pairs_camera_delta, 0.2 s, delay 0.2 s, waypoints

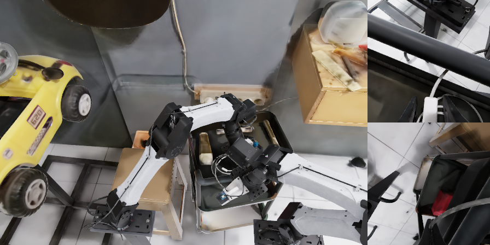R 184 216 845, -13 51 85, -51 -77 38, 2. L 219 150 917, 37 90 22, -85 43 -32, 35. Camera 887, -6 -61 -79

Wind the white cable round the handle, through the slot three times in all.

R: position x=+0 y=+0 z=+0 rotation rx=+0.2 ry=+0.2 rz=-0.1 grip=-2 | L: position x=+0 y=-4 z=-6 rotation rx=+0.2 ry=+0.3 rz=-1.7
